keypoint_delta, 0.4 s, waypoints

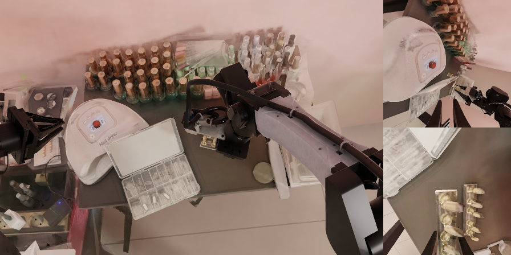R 76 752 332, -19 98 11, 24 -6 97, 22. L -277 657 334, 64 53 55, 39 -85 36, 12. Camera 823, 0 89 45, 100 0 0

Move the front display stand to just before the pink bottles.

R509498599498500511495499498 L500500500502496502499503498
